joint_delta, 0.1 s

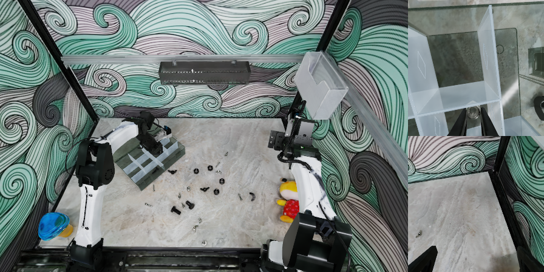R joints -14 78 66 -27 -2 -2, 400 -399 245, 76 -15 -64, -20 -98 0, 92. L joints -12 137 113 -57 16 33, 480 150 41, 10 -31 -94, -75 -65 14, 15. Camera -109 -85 866, 64 1 -76, 1 -100 -1

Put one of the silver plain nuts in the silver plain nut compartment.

L500499499500500500512
